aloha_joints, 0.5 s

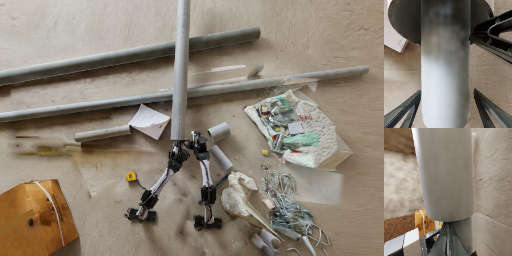R joints 11 141 118 -19 -51 47, 573 -2 131, 31 86 -41, 0 -43 -90, 0. L joints -30 131 115 -51 -20 -28, 492 32 92, 49 12 -86, 6 -99 -11, 92. Camera 378 -85 1459, 23 2 -97, 10 -100 0
[-0.532, 2.291, 2.003, -0.896, -0.352, -0.490, 1.00, 0.193, 2.458, 2.058, -0.323, -0.888, 0.822, 0.00]

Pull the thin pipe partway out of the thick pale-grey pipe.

[-0.532, 2.291, 2.000, -0.893, -0.360, -0.490, 0.39, 0.193, 2.458, 2.058, -0.323, -0.887, 0.822, 0.00]
